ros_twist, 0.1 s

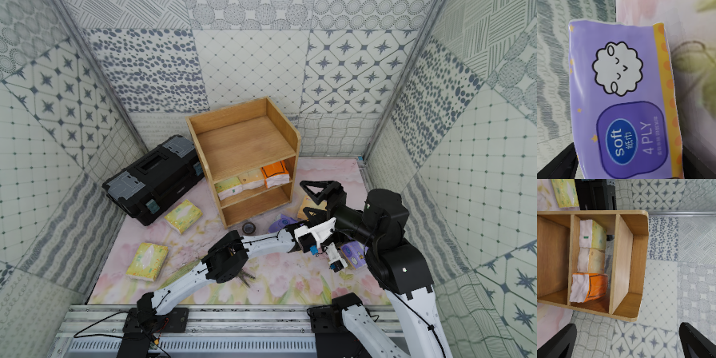R 209 -161 411, 67 71 -23, 16 17 97, 90. L 248 -367 57, 2 -91 -42, -1 42 -91, 81. Camera -107 -65 881, 63 0 -78, 0 -100 0

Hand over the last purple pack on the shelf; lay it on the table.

right_twist: {linear: {x: 0.000, y: 0.000, z: 0.000}, angular: {x: 0.00, y: 0.00, z: 0.00}}
right_gripper: {position: 0.091}
left_twist: {linear: {x: 0.003, y: 0.061, z: 0.020}, angular: {x: 0.10, y: 0.00, z: 0.00}}
left_gripper: {position: 0.081}
